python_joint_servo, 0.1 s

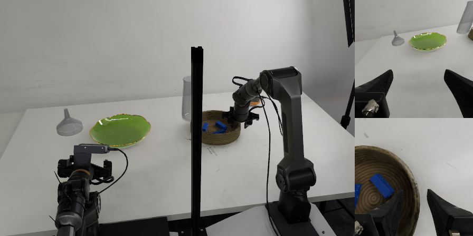R joints 7 112 -67 -30 24 49, 454 -282 39, 48 -14 -86, -29 -96 0, 46. L joints -2 -1 2 -3 23 10, 177 293 128, 94 -2 -33, -7 -99 -12, 100. Camera -665 126 747, 86 -12 -50, -15 -99 -2
right.servo_j([0.126, 1.951, -1.172, -0.516, 0.426, 0.853])
right.gripper.move(0.046)
left.servo_j([-0.027, -0.021, 0.028, -0.059, 0.409, 0.177])
left.gripper.move(0.100)

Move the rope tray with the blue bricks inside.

right.servo_j([0.124, 1.951, -1.158, -0.517, 0.424, 0.860])
right.gripper.move(0.045)
